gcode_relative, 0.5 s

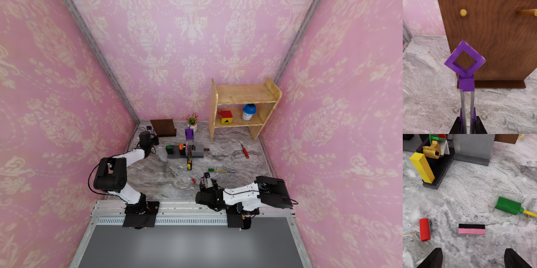R 146 -89 64, 78 22 -59, 28 -96 1, 63. L 462 312 130, 85 9 -51, 10 -99 0, 13. Camera -111 -54 898, 62 0 -79, 0 -100 0

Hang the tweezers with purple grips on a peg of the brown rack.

T1 G91 G1 X5.0 Y0.8 Z-11.7 A0.0 B-0.1 C0.2 S64.1
T2 G91 G1 X9.1 Y1.3 Z-2.8 A0.2 B0.1 C-0.1 S0.0
